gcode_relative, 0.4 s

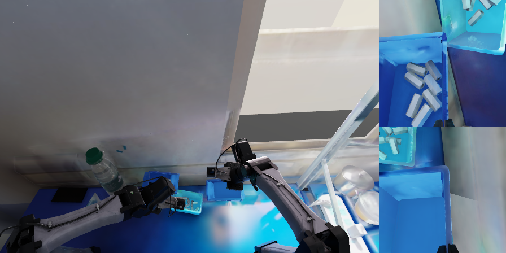R 276 -188 179, 32 35 -88, 95 -11 30, 3. L 232 80 164, 59 -9 -80, -77 24 -59, 3. Camera -109 -50 892, 70 0 -71, -3 -100 -2

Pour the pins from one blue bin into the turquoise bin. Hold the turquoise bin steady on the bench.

T1 G91 G1 X-21.5 Y-26.2 Z-45.1 A12.4 B10.3 C-0.3 S0.0
T2 G91 G1 X-7.5 Y-16.6 Z-14.7 A11.5 B-8.6 C-0.6 S0.0
